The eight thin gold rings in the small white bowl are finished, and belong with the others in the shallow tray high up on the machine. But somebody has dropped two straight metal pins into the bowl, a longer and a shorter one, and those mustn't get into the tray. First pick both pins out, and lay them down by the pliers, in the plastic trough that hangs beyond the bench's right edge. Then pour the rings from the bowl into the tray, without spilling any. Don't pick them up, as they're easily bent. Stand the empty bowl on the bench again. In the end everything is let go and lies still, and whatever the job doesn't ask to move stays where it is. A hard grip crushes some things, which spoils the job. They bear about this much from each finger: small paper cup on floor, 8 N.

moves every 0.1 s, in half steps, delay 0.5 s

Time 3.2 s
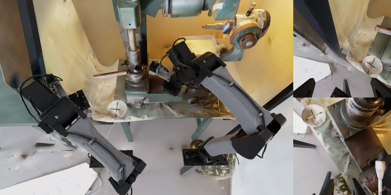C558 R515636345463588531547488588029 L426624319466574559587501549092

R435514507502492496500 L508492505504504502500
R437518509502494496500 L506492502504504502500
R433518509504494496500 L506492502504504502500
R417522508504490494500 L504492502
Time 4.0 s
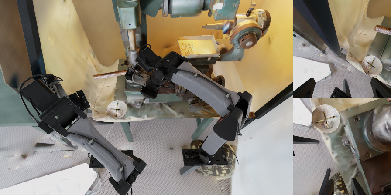C558 R495646345468592522532489594029 L426624319467574559587501549092

R434528501502492496500 L506492502506504502500
R438534501502492494500 L504492502
R440534501502494494500 L506492502506504502500
R424538502504490496500 L508492505506504500500
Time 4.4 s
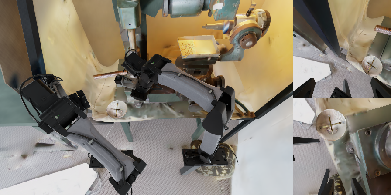C558 R485651345470593519527489596029 L426624319467574559587501549092

R440536497502492496500 L508492505506504500500
R446544500502492494500 L508492505504504500500
R443548506504492496500 L508492505504504500500
R435550509506490496500 L508492505506504500500
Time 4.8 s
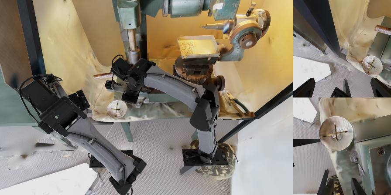C558 R474657344472594517520488597029 L426624319466574559587501549092

R444546504504490496500 L506492502
R456546505504492496500 L506492504
R467538507504494498500 L508492505504504502500
R471536510506494500500 L508494505504504502500
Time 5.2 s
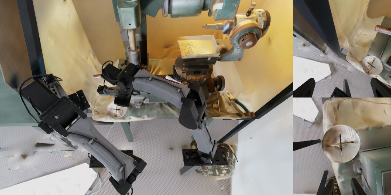C558 R465664344474595515515489598029 L426624319466574559587501549092

R473534510506494500500 L506492502
R475534508506494498500 L504492502
R480536504504494496500 L504494502
R484538503502496496500 L504492502
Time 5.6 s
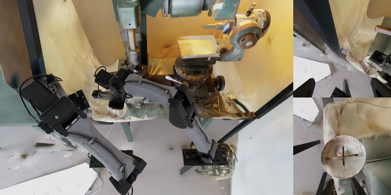C558 R459672344475596514512489599029 L426624319466573559587501549092

R484534503502496496500 L504492500
R484530503502496496500 L502492500
R486532501502496496500 L502494500
R486526501502496496500 L504492500
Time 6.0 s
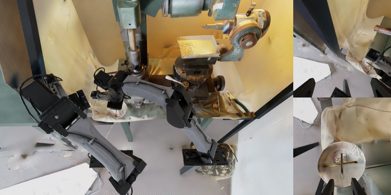C558 R456675345474595515511488599029 L426624319467573559588501548092

R488518499504496498500 L504492502
R490514499504496498500 L504492502
R490514499502496496500 L504494500
R494514498502496496500 L502494500
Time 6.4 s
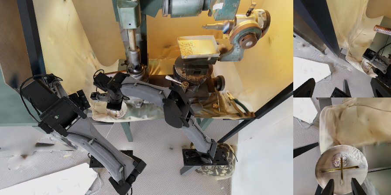C558 R455678346475596514511488599029 L426624319467573559588501548092

R494514498502496496500 L502494500
R496514498502496496500 L502494500
R496514498502496496500 L504492502
R496514498502496496500 L504494502
